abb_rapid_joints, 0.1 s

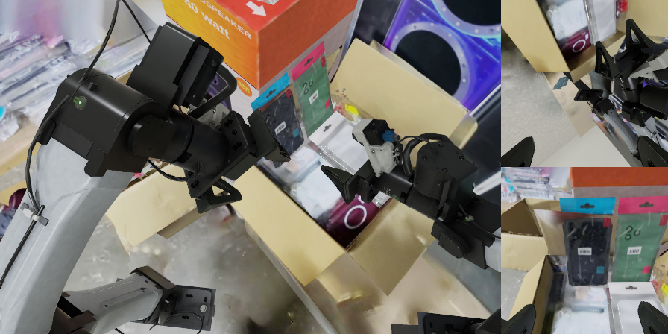R joints 41 77 37 18 -10 -3, 290 -19 604, 57 73 -37, 79 -62 -1, 91. L joints -26 74 96 -88 32 -62, 176 125 749, 7 -62 -78, 47 -67 58, 91. Camera -3 101 1200, 39 7 -92, 11 -99 -3
T_ROB_R: MoveAbsJ [40.9,77.4,37.3,18.1,-10.4,-3.4], vmax, fine, tool0;
T_ROB_R: g_MoveTo 91.5;
T_ROB_L: MoveAbsJ [-26.3,74.3,95.8,-88.3,31.9,-62.0], vmax, fine, tool0;
T_ROB_L: g_MoveTo 91.3;

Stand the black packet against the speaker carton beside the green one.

Stop;
